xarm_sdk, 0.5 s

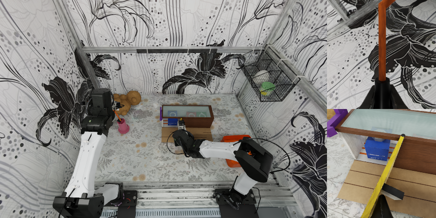R 324 -38 102, 81 11 -58, 15 -99 1, 0. L 321 407 406, 66 69 -28, -54 18 -82, 17. Camera -146 69 908, 64 -1 -77, -2 -100 0
right.set_servo_cartesian([324.5, -37.6, 101.6, 179.0, -54.5, 9.2])
right.set_gripper_position(0)
left.set_servo_cartesian([320.8, 407.0, 406.4, -109.0, 29.9, -53.4])
left.set_gripper_position(159)

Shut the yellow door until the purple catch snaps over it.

right.set_servo_cartesian([360.3, 20.7, 108.0, 178.6, -54.5, 3.1])
left.set_servo_cartesian([326.3, 407.9, 422.6, -106.1, 27.9, -52.0])
left.set_gripper_position(0)
